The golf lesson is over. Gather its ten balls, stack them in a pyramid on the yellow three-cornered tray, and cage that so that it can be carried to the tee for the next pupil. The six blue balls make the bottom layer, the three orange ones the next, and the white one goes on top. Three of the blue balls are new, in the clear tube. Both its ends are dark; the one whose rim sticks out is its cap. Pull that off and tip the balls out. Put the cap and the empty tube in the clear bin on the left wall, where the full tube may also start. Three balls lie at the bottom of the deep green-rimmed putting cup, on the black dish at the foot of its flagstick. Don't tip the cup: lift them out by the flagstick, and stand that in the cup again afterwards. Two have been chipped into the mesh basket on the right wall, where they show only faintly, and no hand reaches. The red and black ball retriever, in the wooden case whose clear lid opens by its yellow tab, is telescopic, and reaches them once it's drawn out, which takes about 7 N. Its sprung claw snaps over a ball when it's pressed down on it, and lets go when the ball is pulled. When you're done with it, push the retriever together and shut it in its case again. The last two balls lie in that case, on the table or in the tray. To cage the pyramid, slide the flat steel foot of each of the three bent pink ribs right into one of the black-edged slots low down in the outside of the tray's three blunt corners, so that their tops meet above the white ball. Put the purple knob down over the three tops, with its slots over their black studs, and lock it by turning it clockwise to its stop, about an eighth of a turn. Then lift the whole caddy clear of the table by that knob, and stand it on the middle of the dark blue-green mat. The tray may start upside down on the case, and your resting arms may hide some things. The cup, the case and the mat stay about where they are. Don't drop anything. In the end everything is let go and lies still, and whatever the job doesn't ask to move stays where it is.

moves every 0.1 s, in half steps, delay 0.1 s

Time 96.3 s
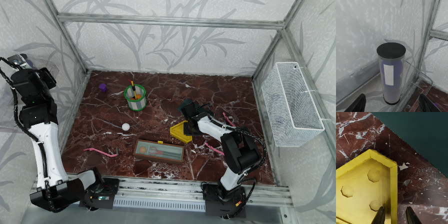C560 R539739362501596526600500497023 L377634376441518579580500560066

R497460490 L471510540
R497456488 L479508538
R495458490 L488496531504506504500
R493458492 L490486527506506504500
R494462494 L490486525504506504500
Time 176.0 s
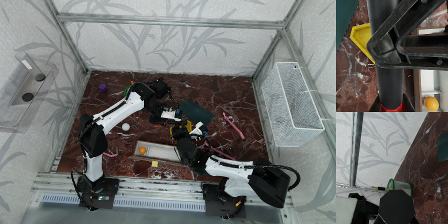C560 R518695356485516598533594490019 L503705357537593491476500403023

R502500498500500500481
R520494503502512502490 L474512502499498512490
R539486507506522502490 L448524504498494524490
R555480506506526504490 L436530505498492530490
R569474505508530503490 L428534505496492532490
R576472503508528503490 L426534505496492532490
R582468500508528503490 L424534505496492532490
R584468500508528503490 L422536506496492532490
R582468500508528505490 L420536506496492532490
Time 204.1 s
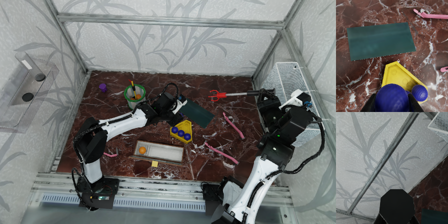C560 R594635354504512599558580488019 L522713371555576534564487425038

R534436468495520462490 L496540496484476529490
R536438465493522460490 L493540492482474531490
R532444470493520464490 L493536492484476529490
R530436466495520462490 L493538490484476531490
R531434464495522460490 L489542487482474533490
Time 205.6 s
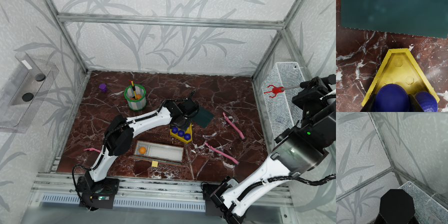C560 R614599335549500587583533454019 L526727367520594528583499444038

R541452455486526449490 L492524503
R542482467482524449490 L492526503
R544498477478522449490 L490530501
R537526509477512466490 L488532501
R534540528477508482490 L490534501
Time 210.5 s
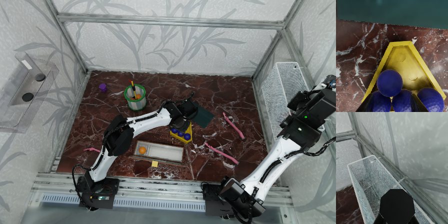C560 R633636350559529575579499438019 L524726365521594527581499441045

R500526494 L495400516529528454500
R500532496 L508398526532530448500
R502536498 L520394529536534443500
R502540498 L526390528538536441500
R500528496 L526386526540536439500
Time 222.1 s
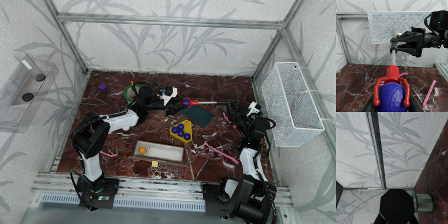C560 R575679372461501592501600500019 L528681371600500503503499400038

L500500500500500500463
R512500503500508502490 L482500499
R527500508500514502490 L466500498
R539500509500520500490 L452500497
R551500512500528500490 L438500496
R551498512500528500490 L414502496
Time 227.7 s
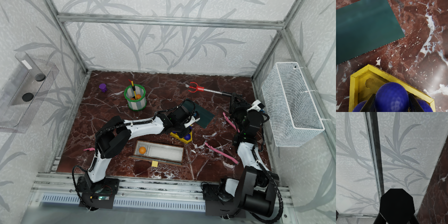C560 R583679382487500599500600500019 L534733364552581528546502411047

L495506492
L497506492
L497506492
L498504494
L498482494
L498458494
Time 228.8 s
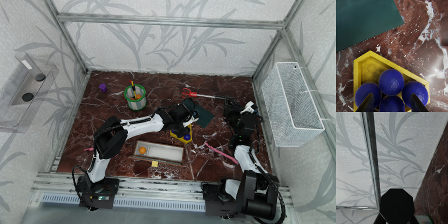C560 R571685379479504598508600497019 L527727359542589520543500410045

R443534486500496476490 L467374482510522495500
R441530484502494478490 L465374482512524493500
R441524484504494478490 L459378485512526495500
R441518484505494480490 L457386489510526495500
R437510484507494483490 L452388495510524495500
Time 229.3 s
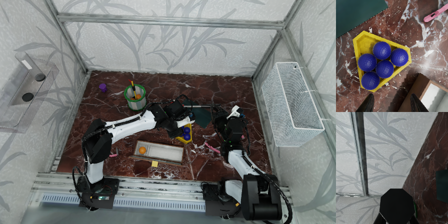C560 R556694375470511595521598495019 L516714351537592511529500404045

R435504485507494485490 L446390498512524495500
R437502484505494488490 L446392498512524495500
R437492482506494494490 L445398520510526495500
R438486480506494498490 L447406542510524495500
R440488480504492500490 L450420554510522495500
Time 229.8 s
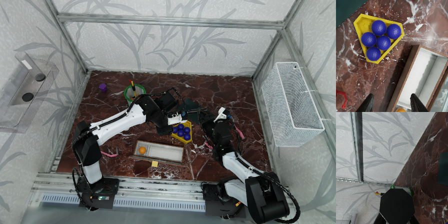C560 R541695370461511592526596499019 L505702351532595506518500402045

R465492490 L469442540510518495500
R490496499 L482466535506518496500
R504496506500506502490 L491480539504518496500
R504496506 L493484549506514496500
R504496506 L496478550508512493500
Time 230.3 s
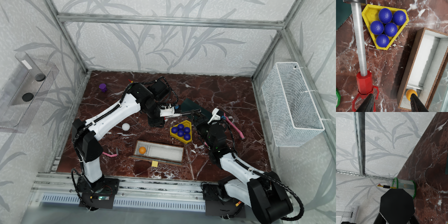C560 R536694368459511591527596500019 L497699358526596500509498400045

R502496504 L501474544509510491500
R500496504 L505472538509510489500
R500496504 L505474538509508489500
R498496502 L505476538509508489500
R498496502 L505476540509506489500
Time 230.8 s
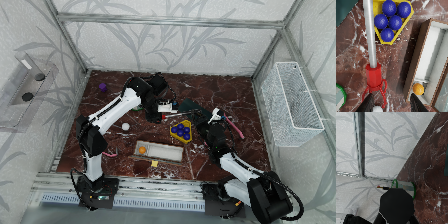C560 R537694369461511591526596500019 L495699361525597498505497400045

R498496502 L505476538511506487500
R498496502 L508476533511504487500
R498496502 L512476529511502487500
R498494502 L516476527511502485500
R498494502 L516476527513502485500
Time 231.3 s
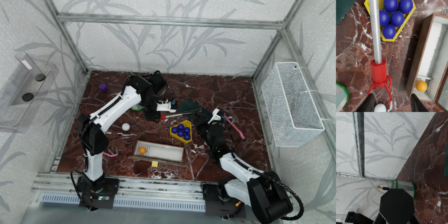C560 R537695369461512591526597499019 L493699362524597497503496400045

R498492502 L516476527513502485500
R498492500 L516476527513500485500
R498492500 L514476525511500487500
R500494500 L513478519509500489500
R500494502 L511482513507500491500
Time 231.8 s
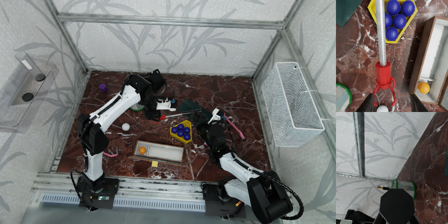C560 R536695369460511591526597500019 L495698365527596499502499400045

R500496500 L506490506504500496500
L502494500
L498496498
L498496498
L498496498
L498496498
L498496498
L498496498
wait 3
L506512504500498498495
L513526507500498496495
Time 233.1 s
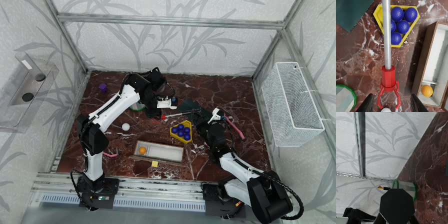C560 R536694369460511591526597500019 L496697366530595501502501400042

L517538509
L517544509498498496500
L517534507
L516532505
L514532503
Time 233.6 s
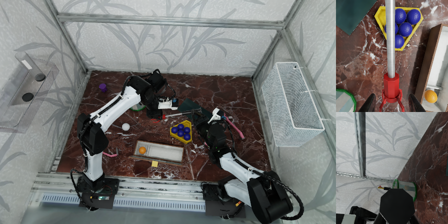C560 R536694369460510591526597500019 L497701367532595502502502400041

L512536501
L512536499
L514536497
L512536497
L510532495
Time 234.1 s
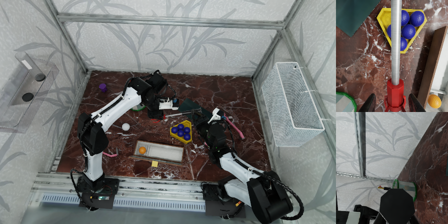C560 R536694369460510591526597500019 L498703368533594503503502400041

L508528495
L508526495
L506526494494498502500
L506526494494498502500
L506524494
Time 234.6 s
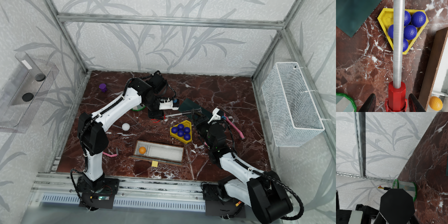C560 R536694369460510591526597500019 L499704368533594503504502400041

L506518496
L506514498
L502512498
L500510500
L500508500
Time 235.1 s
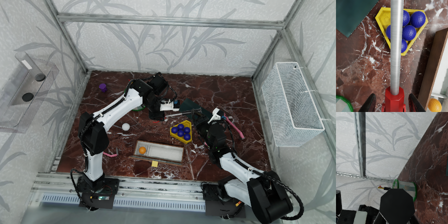C560 R536694369460510591526597500019 L499706367532595502504501400041

hold
hold
hold
hold
L498498500500500500460
L498498500500500500460
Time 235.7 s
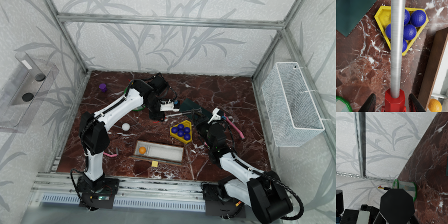C560 R537694369461510591526597500019 L500707367532595501504500400023

L498498500500500500478
L498500500502500500478
L498498500502500500478
R483512491494490498490 L522484504505504490490
R465524480490480497490 L549468509510508477490
R450530477490476497490 L561460508512508473490
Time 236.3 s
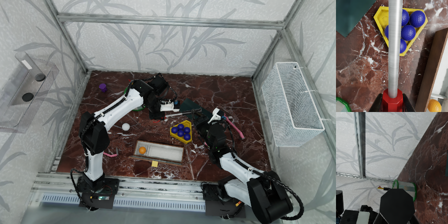C560 R536694369461511591526597500019 L500707367533595501504500400023

R436536473488472497490 L571454511514510467490
R428538473488472497490 L573452511514510469490
R424540473488472497490 L575452511514510469490
R422540474488472497490 L577452511512510469490
R422540474488472497490 L579450512514510467490
R422538474490472495490 L581448512514510467490
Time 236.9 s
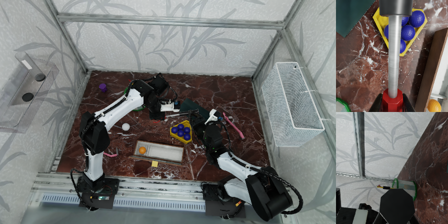C560 R532696368461511592526597499019 L500707367532595500504499400023

R422536474490472495490 L581446512514508467490
R420534474490472495490 L583444512514508467490
R420534474490472495490 L581444512514508467490
R420534474490470495490 L581444512514508467490
R422536474492470495490 L579446514514508467490
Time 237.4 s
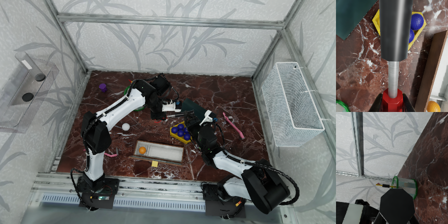C560 R527697368461511592526597499019 L502707367532595500503499400023

R420536474492472495490 L581446514514508467490
R418536472492472495490 L581446512514508467490
R418534470492470495490 L583442512516508465490
R420534470490468495490 L587438512515510463490
R426532469490468495490 L585440514515510463490
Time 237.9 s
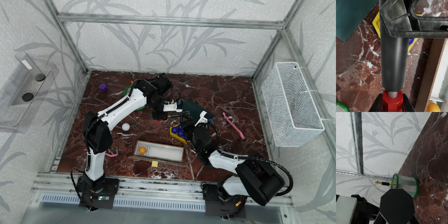C560 R521699368461511592526597499019 L503707367532595500503499400023

R430532471490468495490 L583440514515510463490
R450524477492474495490 L563452514512508471490
R465518482494480496490 L549460513510506477490
R473514486496484496490 L539466511509504481490
R473512486496484496490 L539466509509504481490
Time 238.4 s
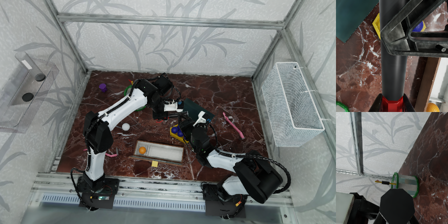C560 R521699368461511592526597499019 L504706367532595500504499400023

R481510489498486496490 L531472510507504485490
R485508493498490496490 L525476508507502487490
R490504495498492498490 L519478509505502490490
R494502496500492498490 L515482507506500494490
R498500498500494498490 L511484507504500496490
R502498500500496498490 L504488506
R504496500500498498490 L498490506504500500490
R504498500 L498492506
L498492506
L498492506
L498492506
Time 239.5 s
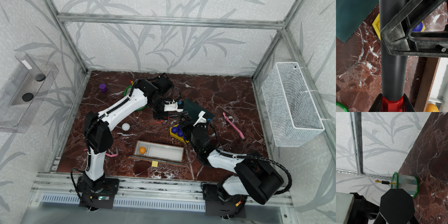C560 R521699368461511591526597499019 L504706367532595500504499400023

L498492506
L497492508
L496492506
L496492504
L498494504
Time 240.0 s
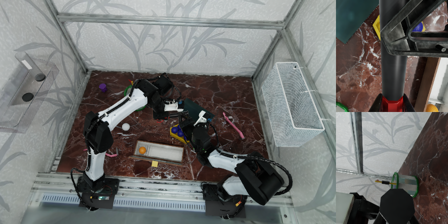C560 R521698368461511591526596500019 L504706367533595501504499400023

L496496504
L496496502
L496498502
R498504500 L496498502
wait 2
R498504500
R498504500
R485510493498492498490 L516488503503504492490
R475518486494486498490 L532478504505506484490
R462524479492480497490 L549468507508508477490
R454532473490474495490 L565460509512510469490
R446538470488470495490 L577452509514512465490
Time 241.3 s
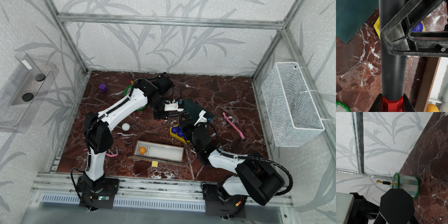C560 R521698368461510591526597500019 L504705367533595501504500400023

R437542464485466493490 L587444512513512459490
R431546463485464493490 L593440511515512457490
R429550459483462491490 L601438511515514455490
R429552459483462491490 L601440511513514455490
R429552457483462491490 L603440509513514453490
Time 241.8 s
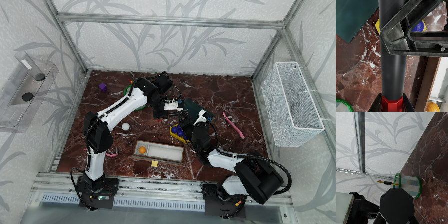C560 R521697369461508592525597502019 L504704367532595502504501400023

R445546466485470491490 L581458506509510463490
R458540471487478493490 L562470504506508470490
R468536476487482493490 L550478502504506476490
R468536476487482493490 L550478502504506476490
R474530480490486495490 L540484501503504480490
R481528483492488495490 L532490502501504484490
R485526487492492495490 L526494500501502488490
R487524489492494495490 L520498501499502490490
R491522491494494496490 L516500499499502492490
R495518492494496496490 L512504499498500494490
R498516494494498496490 L508506495498500496490
R502516496496500496490 L504510496496500498490
R502514496 L504510496
R502514496 L504510496
R500516494 L504510496
R500516494 L504510496
R500516494 L504510496
R500514494 L504508496
R500512494 L504506496
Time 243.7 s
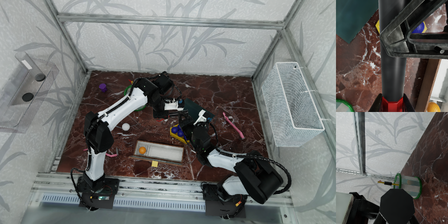C560 R521697369461509591525597501019 L504705368532595502504501400023

R500510496 L502504498
R500508496 L502502498
R500506498
R502506498
R502506498
R500506498
R500506498
R500506498
R500506498
R500506498
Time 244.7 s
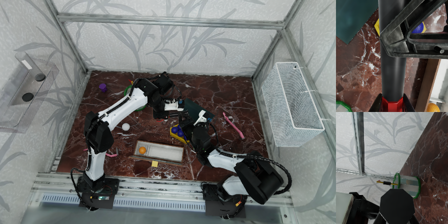C560 R521698368461510591525597501019 L504705367532595501503500400023

R500506500
R500506500
R500506500
R500504500
R500504500
R500504500
R500504500
R500504500
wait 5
R500504500500500500527
R500504500500500498527
R500502502500502500522
R500486506502504504500
R501478508504504506500
R501478508504504506500
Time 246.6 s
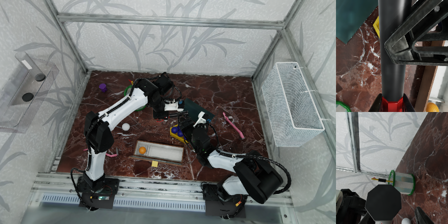C560 R521701367459513590529596499045 L504705367532595500503499400023

R513476481504504506500
R527474452504504506500
R525476454502504506500
R545486453
R557500458494504498500
R555512460492504497500
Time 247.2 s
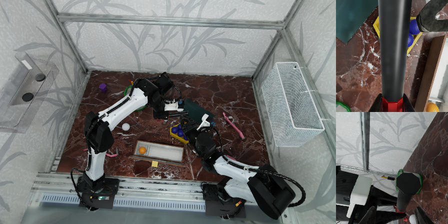C560 R527693358460506591524597504045 L504705367532595500503499400023

R562508466492502497500
R564510471490500495500
R562516473487500493500
R556514470487496493500 L494510474502504506490
R548522470485492491500 L486522449503508512490
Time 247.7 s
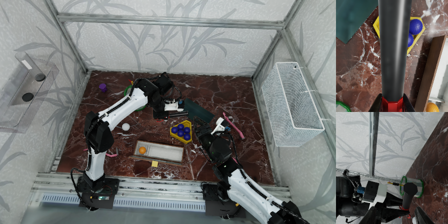C560 R539685353463502593522597507045 L504706367532595501503500400023

R552524470485492491500 L478534421503512518490
R530522476487492493500 L483516433503512514490
R505520484488488495500 L487504435507512512490
R487520489490488495500 L483506435509512513490
R489508493494492496500 L470520420507512520490
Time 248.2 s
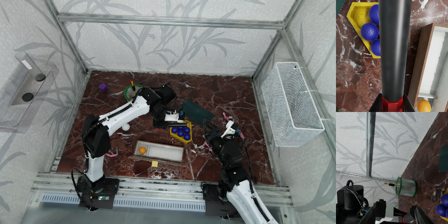C560 R547689350462509592525597501045 L501712355522597498496499400023

R496498496 L475514436505510516490
R498490498 L477514435505510514490
R500488500 L475516434507508516490
R500486500 L466524420505510520490
R500492500 L475514436505508516490
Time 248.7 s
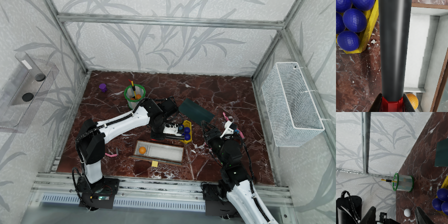C560 R546689349460511591526597500045 L498717341511599498487499401023

R502494500 L478526445505506514490
R502496500 L476542450505506514490
R502496500 L473542456505504514490
L482550467505504510490
L489546487506500502490
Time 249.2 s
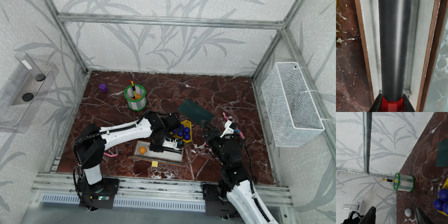C560 R546689349460510591526597501045 L495726331503600497481498402023

L492544495506498500490
L492540497
L496536498
L494536496
L492536495
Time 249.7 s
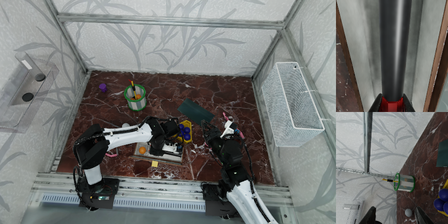C560 R546688349460510591526597501045 L496733332506600500481501402023

L487534493500500506490
L485532491501500508490
L483532491501500508490
L483534491501500510490
L483536491499500510490
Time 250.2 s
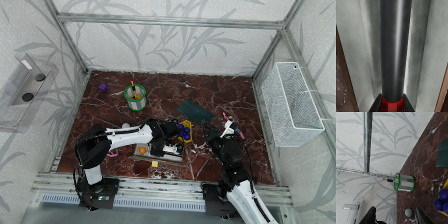C560 R546688349460510591526597501045 L496736332507600500481502402023

L483530489499500510490
L481524489499500508490
L481518487499500508490
L481516489499500508490
L483514487499500508490
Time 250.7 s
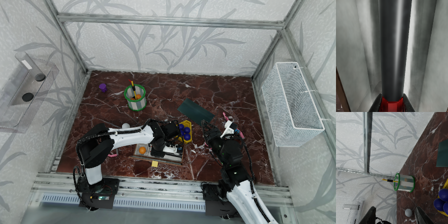C560 R546688349460510591526597501045 L496738332506600500481501402023

L481514487499500508490
L483514489499500508490
L487508493
L496504496
L498502496
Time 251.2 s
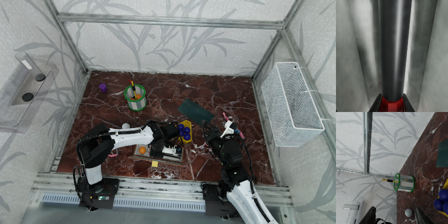C560 R546688349460510591526597501045 L495739332504600500482501402023

L498502498
hold
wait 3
L498500498500500500518
L498500500500500500518
L498500500500500500516
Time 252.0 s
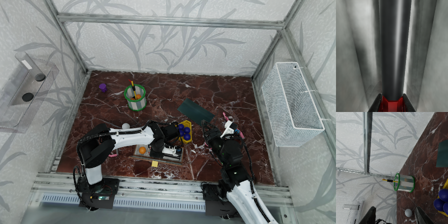C560 R546688349460510591526597501045 L494740331503600500482501402039

hold
hold
hold
L498468498
L498434500
L488408503
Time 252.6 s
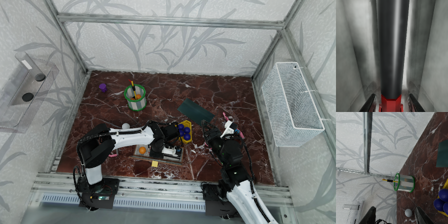C560 R546688349460510591526597501045 L493739331501600499482499402039

L485388509504500496500
L453414511
L429450513502500502500
L419482516
L440494508
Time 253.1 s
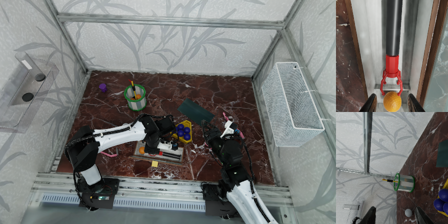C560 R546688349460510591526597501045 L486726333502600500484500401039

L455494509
L465490511504504500500
L465490513
L469488512
L475490512
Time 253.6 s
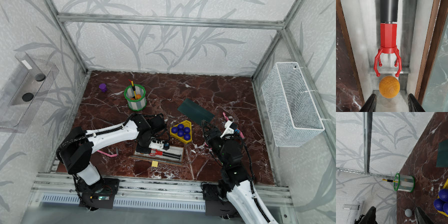C560 R546688349460510591526597501045 L477727333499600499483499401039

L479490512
L483490511
L483490511
L483490511504502496500
L489490511506502496500
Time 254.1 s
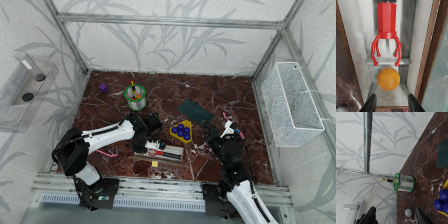C560 R546688349460510591526597501045 L473728334498600499483498401039

L495488510506502496500
L499488508506502496500
L501488508504502496500
L501488508504502496500
L501488508504502496500
